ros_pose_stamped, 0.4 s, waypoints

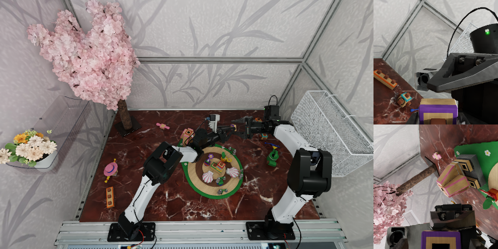R 426 -181 199, 34 85 -40, -60 -13 -79, 56. L 423 -169 195, 40 -90 19, -76 -21 62, 31. Camera -128 68 882, 64 -1 -77, -1 -100 0
right_pose: {position: {x: 0.4265, y: -0.1811, z: 0.1994}, orientation: {x: -0.749, y: 0.371, z: 0.045, w: 0.548}}
right_gripper: {position: 0.0563}
left_pose: {position: {x: 0.4233, y: -0.1686, z: 0.1950}, orientation: {x: 0.619, y: -0.146, z: 0.469, w: 0.613}}
left_gripper: {position: 0.0307}

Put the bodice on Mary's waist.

right_pose: {position: {x: 0.4325, y: -0.1862, z: 0.1913}, orientation: {x: -0.749, y: 0.377, z: 0.035, w: 0.543}}
right_gripper: {position: 0.0000}
left_pose: {position: {x: 0.4227, y: -0.1691, z: 0.1948}, orientation: {x: 0.620, y: -0.146, z: 0.468, w: 0.613}}
left_gripper: {position: 0.0000}
